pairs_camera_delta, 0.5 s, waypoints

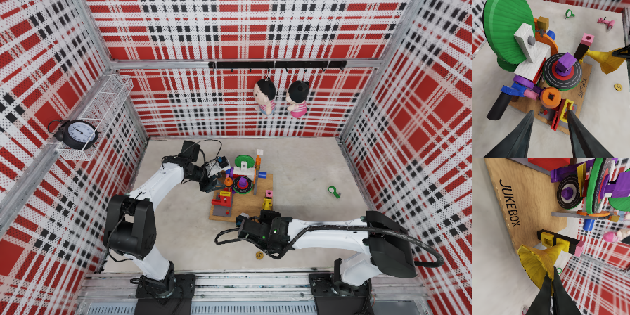R 121 218 795, 9 -20 97, 8 -97 -21, 3. L -62 97 847, 69 31 66, 27 74 -62, 52. Camera 880, 0 -64 -77

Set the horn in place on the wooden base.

R: position x=+3 y=+7 z=+6 rotation rx=-1.4 ry=+0.4 rz=-0.3 grip=-3 | L: position x=+0 y=+0 z=+0 rotation rx=+0.0 ry=+0.1 rz=+0.0 grip=+1
